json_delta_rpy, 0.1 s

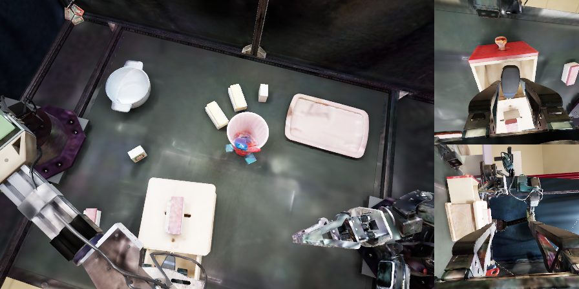R -72 -185 225, -50 87 -1, 0 1 100, 58. L -205 34 116, 0 7 -100, -14 99 7, 31. Camera -116 -45 723, 32 9 -94, 27 -96 0

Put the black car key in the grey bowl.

{"right": {"grip": 0.94}, "left": {"position": {"x": 8.6, "y": 6.4, "z": 12.3}, "rotation": {"roll": 0.1, "pitch": -0.1, "yaw": 2.1}, "grip": 0.29}}
